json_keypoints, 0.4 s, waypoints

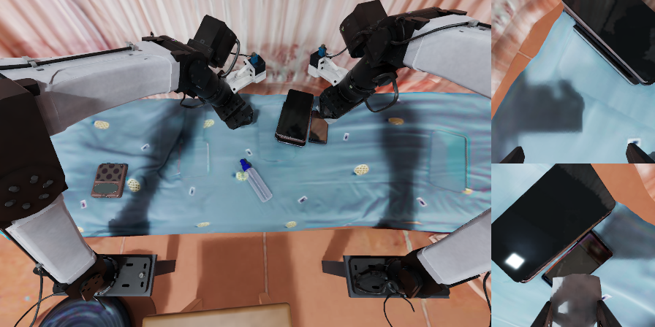R 377 -197 94, 16 11 -98, 57 -82 0, 39. L 393 28 78, 25 -42 -87, -85 -52 1, 89. Camera 42 8 559, 38 1 -93, 1 -100 0
{"right": {"points": [356.8, -211.1, 211.4, 359.9, -173.2, 93.9, 393.2, -221.5, 93.8]}, "left": {"points": [363.4, 78.0, 183.0, 346.8, -0.4, 78.6, 439.3, 56.3, 77.6]}}

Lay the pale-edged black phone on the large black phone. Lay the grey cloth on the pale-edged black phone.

{"right": {"points": [388.2, -149.5, 189.2, 392.1, -113.3, 71.6, 421.4, -160.2, 71.1]}, "left": {"points": [359.1, 78.6, 201.1, 339.9, -5.3, 101.3, 436.2, 45.1, 99.6]}}
